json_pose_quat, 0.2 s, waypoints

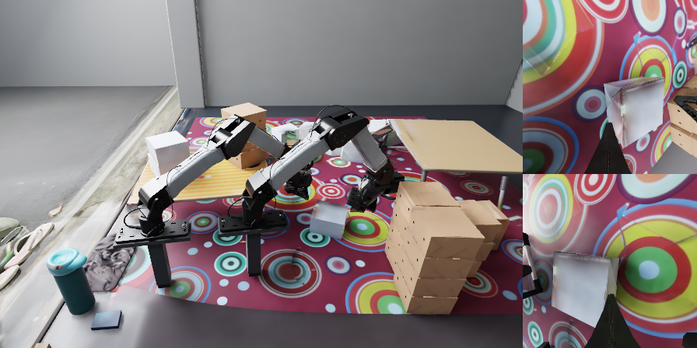R 158 -546 97, 49 14 -86, -36 -86 -35, 0. L 257 -396 104, -2 -50 -87, -54 -73 43, 0. Camera -765 -50 822, 86 -14 -50, -16 -99 0
{"right": {"position": [0.158, -0.546, 0.097], "rotation": [0.131, -0.938, 0.224, -0.228], "gripper": 0.000}, "left": {"position": [0.257, -0.396, 0.104], "rotation": [0.249, 0.927, -0.274, 0.063], "gripper": 0.000}}

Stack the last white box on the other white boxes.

{"right": {"position": [0.158, -0.542, 0.062], "rotation": [0.133, -0.940, 0.221, -0.224]}, "left": {"position": [0.246, -0.401, 0.061], "rotation": [0.273, 0.922, -0.271, 0.029]}}
